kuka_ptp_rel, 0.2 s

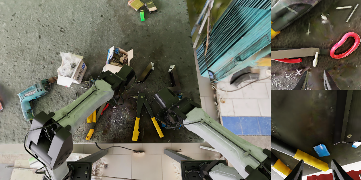R joints 36 96 61 -55 -3 65, 224 -137 50, -4 5 -100, -49 -87 -2, 51. L joints -35 121 92 -62 -11 -96, 345 110 45, 10 18 -98, 87 -49 0, 30. Camera 157 3 751, 29 0 -96, -1 -100 0

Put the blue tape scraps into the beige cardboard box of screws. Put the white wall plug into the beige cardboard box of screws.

R: PTP_REL {A1 -0.08, A2 0.06, A3 -0.17, A4 0.23, A5 0.04, A6 0.01}
R: GRIP(50.9)
L: PTP_REL {A1 0.24, A2 0.06, A3 -0.02, A4 0.04, A5 0.27, A6 0.11}
L: GRIP(29.0)
